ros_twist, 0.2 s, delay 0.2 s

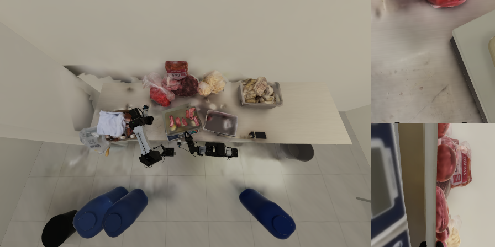R 176 82 116, 94 35 -2, 5 -7 100, 9. L 275 399 230, 48 -6 -87, -11 -99 1, 49. Camera -30 58 1085, 29 3 -96, 1 -100 -3

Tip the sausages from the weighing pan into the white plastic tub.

right_twist: {linear: {x: -0.003, y: 0.009, z: -0.022}, angular: {x: -0.03, y: 0.01, z: 0.00}}
right_gripper: {position: 0.056}
left_twist: {linear: {x: 0.000, y: 0.000, z: 0.000}, angular: {x: 0.00, y: 0.00, z: 0.00}}
left_gripper: {position: 0.050}
